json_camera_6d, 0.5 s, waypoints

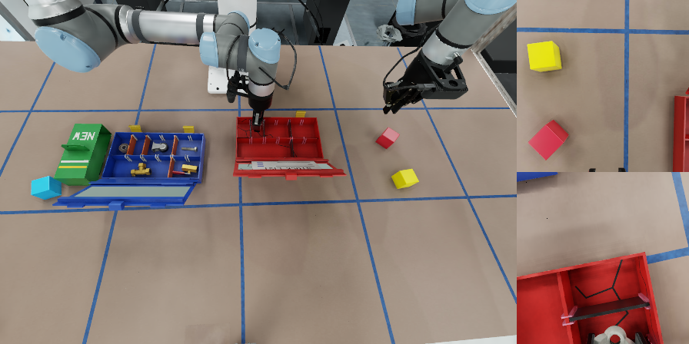R -2 -173 789, -6 41 91, 15 -90 42, 40. L 394 -188 643, -5 42 91, -100 2 -6, 24. Camera 704, 5 -42 -91
{"right": {"position": [-0.002, -0.173, 0.789], "rotation": [-0.987, -0.163, 0.013, 0.154, -0.895, 0.418], "gripper": 0.040}, "left": {"position": [0.394, -0.188, 0.643], "rotation": [0.040, 0.907, -0.419, -0.998, 0.016, -0.062], "gripper": 0.024}}

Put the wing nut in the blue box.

{"right": {"position": [0.002, -0.194, 0.741], "rotation": [-0.987, -0.161, 0.016, 0.153, -0.895, 0.418], "gripper": 0.000}, "left": {"position": [0.394, -0.188, 0.643], "rotation": [0.040, 0.907, -0.419, -0.998, 0.016, -0.062], "gripper": 0.024}}
